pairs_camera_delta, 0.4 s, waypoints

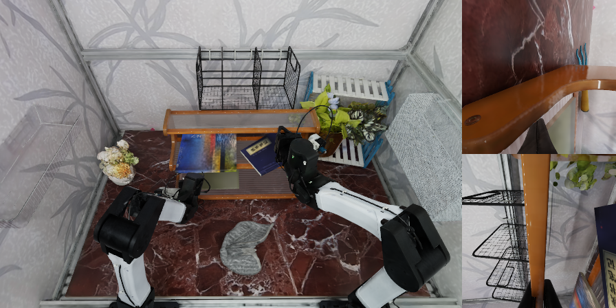R 160 -74 836, -11 -72 68, 0 69 73, 9. L -166 127 1008, -18 -20 96, 6 -98 -19, 0. Camera 885, 0 -64 -77

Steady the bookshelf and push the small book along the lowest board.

R: grip=-9 | L: position x=+65 y=+6 z=+4 rotation rx=-1.5 ry=+4.4 rz=+5.5
